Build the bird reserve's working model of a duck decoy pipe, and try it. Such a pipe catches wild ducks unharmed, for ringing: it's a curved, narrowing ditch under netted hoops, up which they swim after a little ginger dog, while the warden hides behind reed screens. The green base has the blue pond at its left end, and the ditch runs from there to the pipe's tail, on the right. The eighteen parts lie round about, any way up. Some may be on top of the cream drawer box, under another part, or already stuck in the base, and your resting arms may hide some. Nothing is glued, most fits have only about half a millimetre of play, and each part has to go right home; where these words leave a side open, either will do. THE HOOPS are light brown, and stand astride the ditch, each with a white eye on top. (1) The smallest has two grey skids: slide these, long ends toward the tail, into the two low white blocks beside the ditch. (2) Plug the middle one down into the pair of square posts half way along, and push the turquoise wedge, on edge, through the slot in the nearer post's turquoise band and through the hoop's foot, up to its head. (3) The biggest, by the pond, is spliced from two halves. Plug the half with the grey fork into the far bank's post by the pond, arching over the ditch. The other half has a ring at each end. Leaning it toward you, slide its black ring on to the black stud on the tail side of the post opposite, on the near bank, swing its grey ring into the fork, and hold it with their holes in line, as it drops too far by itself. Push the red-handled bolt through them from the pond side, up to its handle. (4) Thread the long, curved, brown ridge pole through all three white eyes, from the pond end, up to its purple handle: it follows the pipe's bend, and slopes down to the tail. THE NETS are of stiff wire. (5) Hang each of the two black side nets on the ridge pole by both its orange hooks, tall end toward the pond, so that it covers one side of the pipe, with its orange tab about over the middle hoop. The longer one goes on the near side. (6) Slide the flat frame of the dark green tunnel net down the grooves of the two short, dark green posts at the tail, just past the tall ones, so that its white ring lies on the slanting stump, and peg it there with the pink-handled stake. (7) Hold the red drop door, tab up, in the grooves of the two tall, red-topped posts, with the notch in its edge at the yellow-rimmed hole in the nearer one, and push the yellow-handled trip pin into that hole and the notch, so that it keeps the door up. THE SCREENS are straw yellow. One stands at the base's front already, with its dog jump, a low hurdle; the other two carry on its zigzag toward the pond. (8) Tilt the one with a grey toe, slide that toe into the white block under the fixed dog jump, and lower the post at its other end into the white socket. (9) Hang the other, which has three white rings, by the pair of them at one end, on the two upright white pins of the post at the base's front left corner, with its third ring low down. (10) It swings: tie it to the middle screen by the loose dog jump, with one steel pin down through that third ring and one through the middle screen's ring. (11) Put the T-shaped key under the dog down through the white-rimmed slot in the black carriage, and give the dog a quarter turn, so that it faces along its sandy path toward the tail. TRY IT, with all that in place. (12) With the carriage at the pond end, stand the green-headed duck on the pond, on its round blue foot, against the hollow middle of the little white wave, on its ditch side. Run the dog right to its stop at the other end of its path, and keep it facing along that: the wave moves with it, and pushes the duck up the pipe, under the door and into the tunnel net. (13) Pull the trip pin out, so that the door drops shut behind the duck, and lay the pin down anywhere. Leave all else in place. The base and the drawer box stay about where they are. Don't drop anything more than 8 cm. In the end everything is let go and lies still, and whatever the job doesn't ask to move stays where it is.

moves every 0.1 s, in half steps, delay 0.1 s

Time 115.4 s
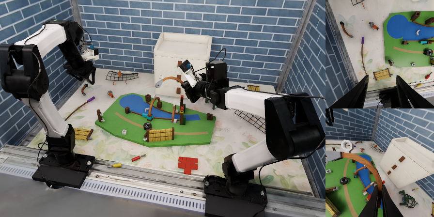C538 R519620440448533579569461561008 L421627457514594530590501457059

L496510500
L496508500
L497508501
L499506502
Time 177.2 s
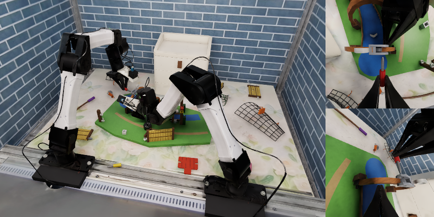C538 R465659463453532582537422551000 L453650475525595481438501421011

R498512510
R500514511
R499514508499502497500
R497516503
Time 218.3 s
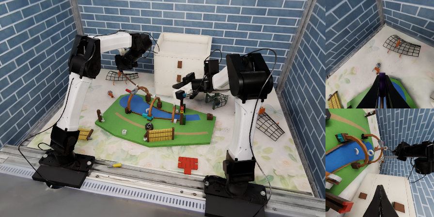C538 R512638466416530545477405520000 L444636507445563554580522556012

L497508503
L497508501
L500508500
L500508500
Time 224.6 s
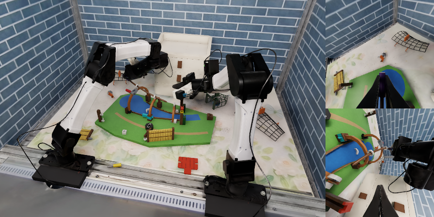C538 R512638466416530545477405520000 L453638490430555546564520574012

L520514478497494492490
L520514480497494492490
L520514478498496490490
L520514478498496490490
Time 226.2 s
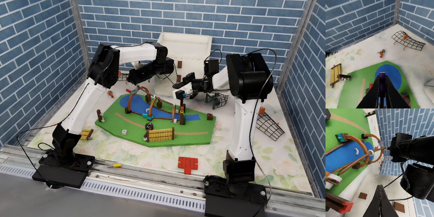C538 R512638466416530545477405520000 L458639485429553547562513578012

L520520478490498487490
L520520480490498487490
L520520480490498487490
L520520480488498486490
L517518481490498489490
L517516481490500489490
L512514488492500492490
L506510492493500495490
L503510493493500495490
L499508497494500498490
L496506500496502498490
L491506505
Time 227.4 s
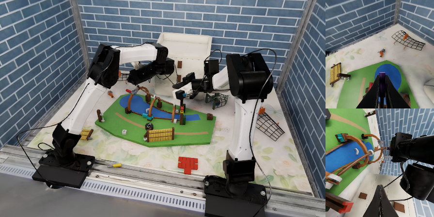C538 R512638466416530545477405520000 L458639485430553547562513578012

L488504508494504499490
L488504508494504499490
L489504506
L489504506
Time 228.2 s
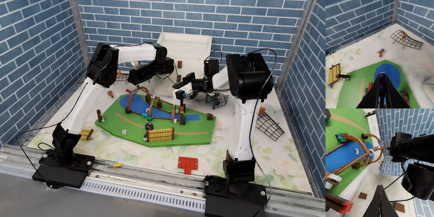C538 R512638466416530545477405520000 L458639485431554549564512576013

L487502505
L491504500497498501490
L496504498500498500490
L498504495
L499504493502496501490
L501504492502496501490
L503504493504494500490
L504506491
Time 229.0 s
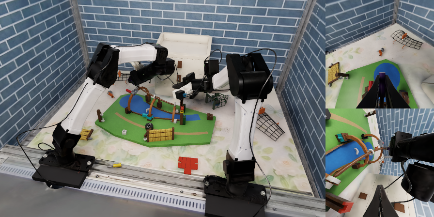C538 R512638466416530545477405520000 L459640484431554549562510578012

L507506490
L508508491501498498490
L509508489
L508508491500500500490
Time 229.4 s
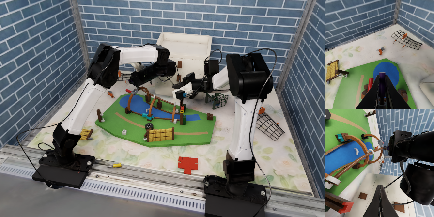C538 R512638466416530545477405520000 L460640483431553549561507579012

L511508490501500498490
L514510487
L514508488
L510508491
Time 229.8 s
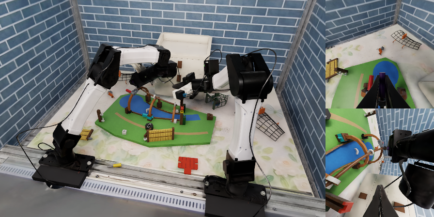C538 R512638466416530545477405520000 L461640482431553549560504580012

L507508494
L506506496
L506506496496504500490
L506506496496504500490
L505506498496504500490
L504506495496504500490
L504506495495504502490
L504506495495504502514
L503506497495504502509
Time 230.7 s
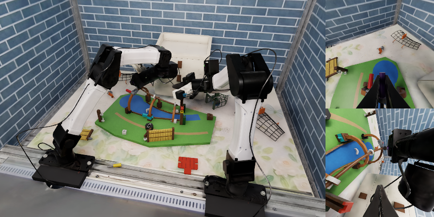C538 R512638466416530545477405520000 L462640481431553549560504580013

L503506497495504502507
L488494502498500506500
L480484511502498505500
L480482511505498504500
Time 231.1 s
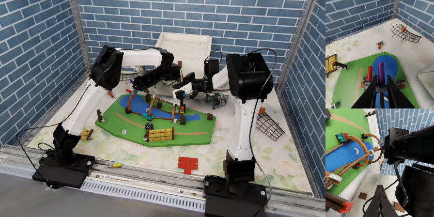C538 R512638466416530545477405520000 L466644479434557549563506578021

L483482508505498504500
L490478509510500502500
L498472506514504497500
L504468500517510496500
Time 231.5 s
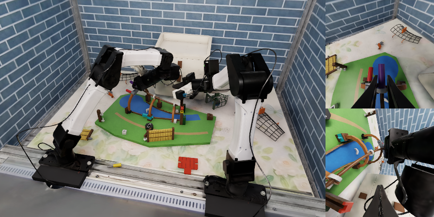C538 R512638466416530545477405520000 L465644480433556549562505578021

L509458495521514492500
L508446486522516490500
L508438477522518490500
L505428459509514493479
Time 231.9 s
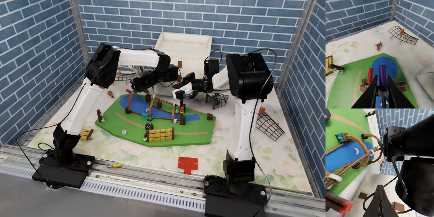C538 R512638466416530545477405520000 L465644479437555555565499576021

L502420440493510497479
L499414447468504484483
L502406455448500464483
L491408474434500447483
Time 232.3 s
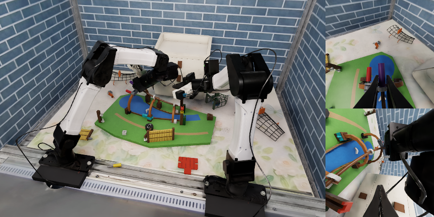C538 R512638466416530545477405520000 L466644477443566549564499577018

L478408499436504442490
L461410509444508439490
L451414512451512437490
L445414516462514436490
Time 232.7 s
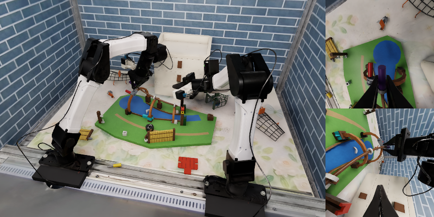C538 R512638466416530545477405520000 L466646476468594514563510577018

L436416518470514434490
L429416528479512428490
L425418537488510421490
L418432549502504416490
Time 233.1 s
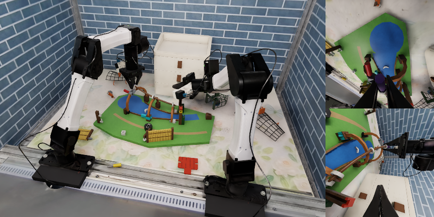C538 R512638466416530545477405520000 L463647478505599489566505575016

L416448553516506413485
L458486510510504426488
L476518490506496450488
L500500500500500500488
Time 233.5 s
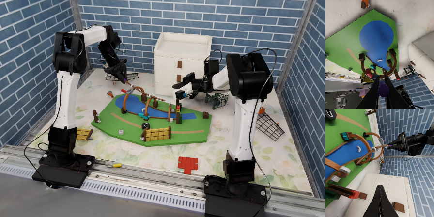C538 R512638466416530545477405520000 L456643484542590495566473570013

L500500500500500500490
L496502498494496504490
L493500497
L494500499
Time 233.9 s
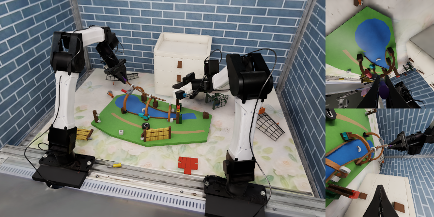C538 R512638466416530545477405520000 L456643484543590493567474570012

L494500499
L494500499
L494500498497494503490
L495502496493494506490
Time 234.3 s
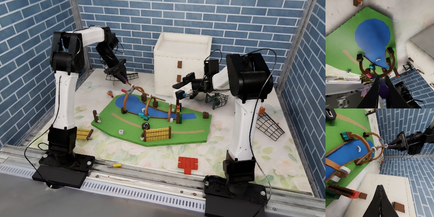C538 R512638466416530545477405520000 L456643484543590494567473570012

L498502495491492507490
L498502495488492508490
L499504493485490509490
L501504492483490510490
L501504492483490510490
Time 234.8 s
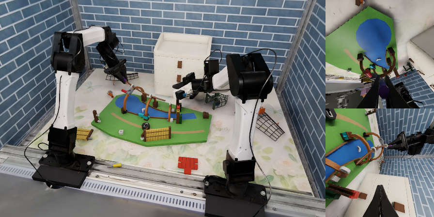C538 R512638466416530545477405520000 L456643484541591492566476571012

L502504490483490510490
L504504491483490510490
L505506489483490510490
L505506489483488510490
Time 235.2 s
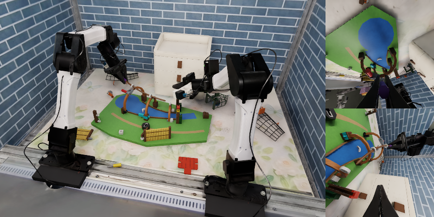C538 R512638466416530545477405520000 L456644483539591488565482573012

L505506489483488510490
L505506489480488511490
L505506489480486511490
L506506487480486511490
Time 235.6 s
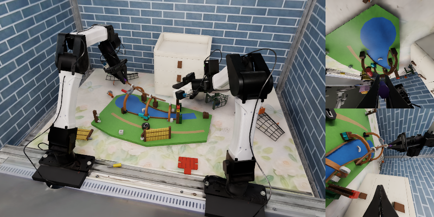C538 R512638466416530545477405520000 L456644483537592485565486575012

L506506487482486512490
L507506488480486511490
L508508486480486511490
L508506486483488508490
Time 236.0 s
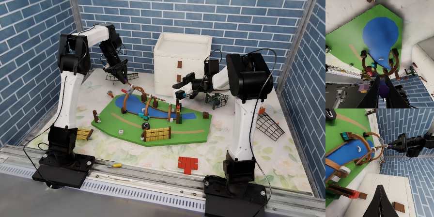C538 R512638466416530545477405520000 L456644483534592482564491576012

L509506489486488507490
L509506489486490507490
L509506489486490507490
L507506488487490505490
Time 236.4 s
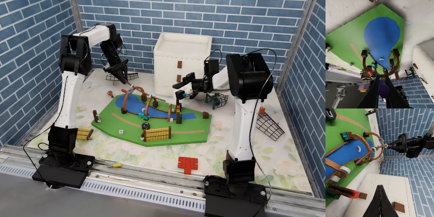C538 R512638466416530545477405520000 L456644483533592481563494577012

L500500500500500500490
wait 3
L503500499499500502490
L504500500499502502490
L506500501498502504490
L507500499498504506490
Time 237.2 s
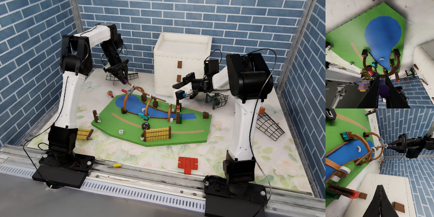C538 R512638466416530545477405520000 L456644482532593480563495577013

L511502496498502506490
L513502495498500504490
L511502494498500504490
L511504494497498501490
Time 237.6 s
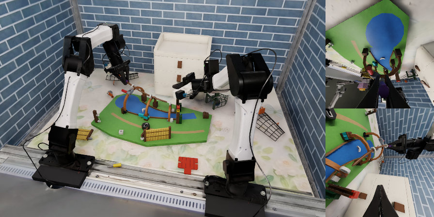C538 R512638466416530545477405520000 L457645481530593477562499579013

L508502497
L507502499
L507502499
L507502499
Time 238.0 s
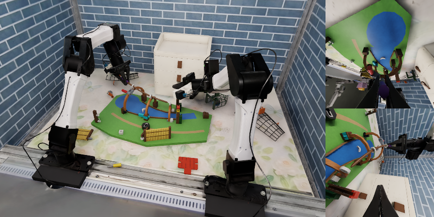C538 R512638466416530545477405520000 L457645481530593477561500579013

L507502499
L506502501
L506502502
hold
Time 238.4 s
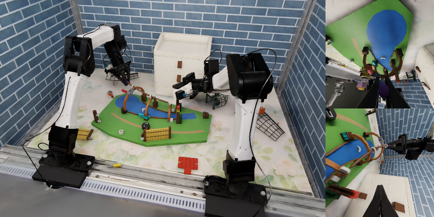C538 R512638466416530545477405520000 L458645480530593476560501580012

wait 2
L502500501
L505502498500500500490
L508502497
L509502495497498501490
L509502493497496503490
L509504493495494502490
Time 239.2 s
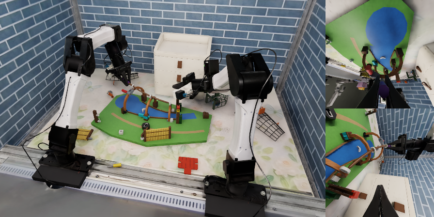C538 R512638466416530545477405520000 L459646480529593476561501579012

L508504491494492504490
L509506489492492503490
L512506488492492503490
L514506488495492502490
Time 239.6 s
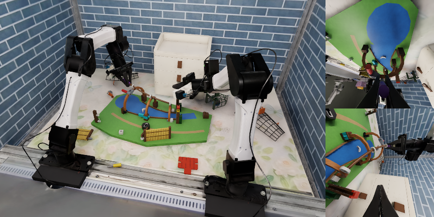C538 R512638466416530545477405520000 L460646479529592474559504581012

L509504493497494503490
L500500500500500500490
hold
hold
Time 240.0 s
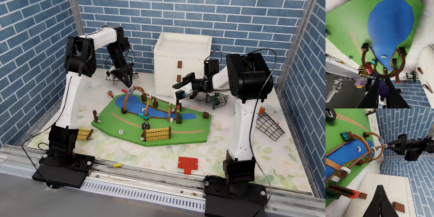C538 R512638466416530545477405520000 L461647478529592473558505582012

hold
L500500500500500500514
L500500500500500500514
L500500500500500500513
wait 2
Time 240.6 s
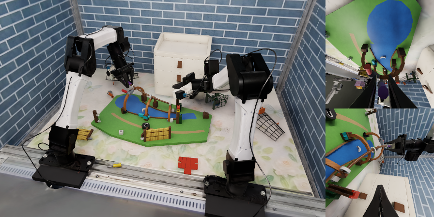C538 R512638466416530545477405520000 L461647478529592474558505582026

hold
L492492508510506498500
L483488519521512496500
L475480526530516496500
L476466531537518494500
L473448536545518491500
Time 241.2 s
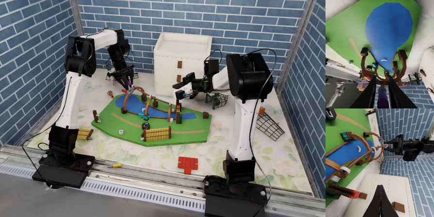C538 R512638466416530545477405520000 L460650479527593476563502577026

L470440539548518490500
L471444537548518490500
L473452536543516492500
L478460530537514494500
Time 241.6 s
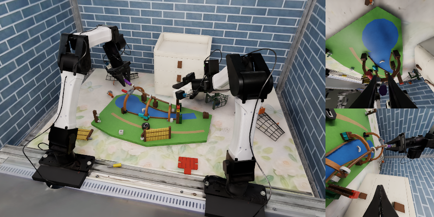C538 R512638466416530545477405520000 L456646483529595489569487571026

L480462526528508495500
L479462524521504496500
L477460523518502495500
L476460520517500496500
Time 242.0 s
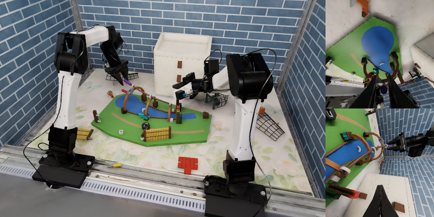C538 R512638466416530545477405520000 L454645485529595494572482567026

L481460518515500496500
L487460514514500497500
L493460512514500497500
L493460512514498497500
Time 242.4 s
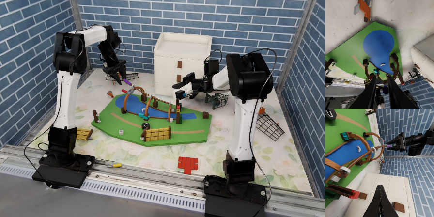C538 R512638466416530545477405520000 L452645485529595494572482567026

L494460513514498497500
L494460513514498497500
L494462513512498497500
L496468509511498496500
L496482505505500498500
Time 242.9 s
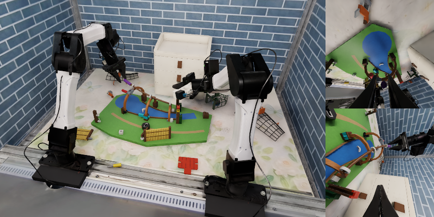C538 R512638466416530545477405520000 L452641487531595500571477567026

hold
L503506499
L503508499
L503508499
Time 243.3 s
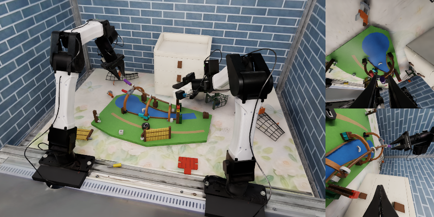C538 R512638466416530545477405520000 L451639487531595501571476566026

L503508499
L503508499
L503508499
L503508499
L503508499
L502508501
L502508501
L502506501
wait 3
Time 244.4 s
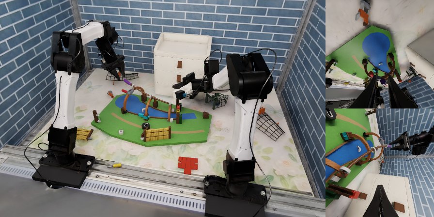C538 R512638466416530545477405520000 L451640487531595500571477566026

hold
hold
hold
L501500498500500500474
L500500500500500500474
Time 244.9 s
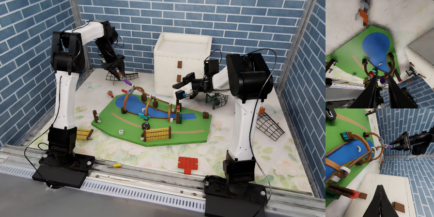C538 R512638466416530545477405520000 L451640487531595500571477566010

L500500500500500500490
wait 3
L506500496
L509500493
L510502491501500498500
L510502491
L513502486
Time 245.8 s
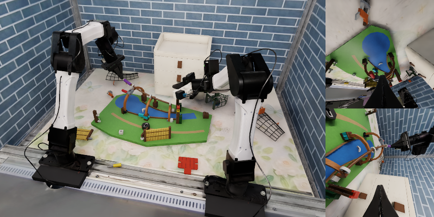C538 R512638466416530545477405520000 L452641487531595499571478566000

L514496488
L514494488
L512490488
L512488488505498498500
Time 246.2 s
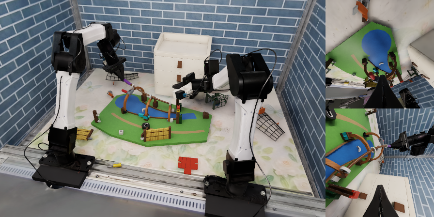C538 R512638466416530545477405520000 L453643485531595497572479566000

L512484488507498499500
L512482488507498499500
L512480488507496499500
L508482491507496499500
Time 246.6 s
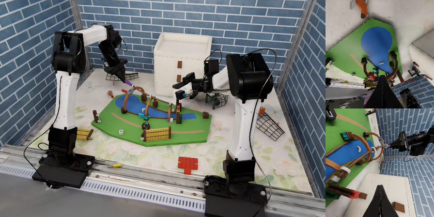C538 R512638466416530545477405520000 L455644484531595497572479566000

L505482493507496499500
L502482496507498499500
L502482496505498498500
L501482494
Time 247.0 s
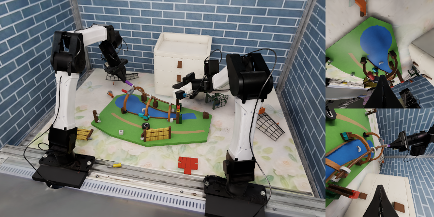C538 R512638466416530545477405520000 L455644484531595498572478566000

L501482494
L500484496
L502488496
L503496499
